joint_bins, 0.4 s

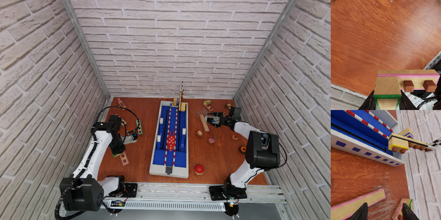R joints -13 100 58 -3 -47 -91, 437 -245 133, 58 66 -47, 69 -9 72, 44. L joints 0 68 60 -80 0 61, 181 307 151, 3 1 -100, -87 -49 -3, 31. Camera -118 50 890, 63 1 -78, 2 -100 1

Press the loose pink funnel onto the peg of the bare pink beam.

132 119 153 28 182 136 126 74 127 116 139 127 162 0
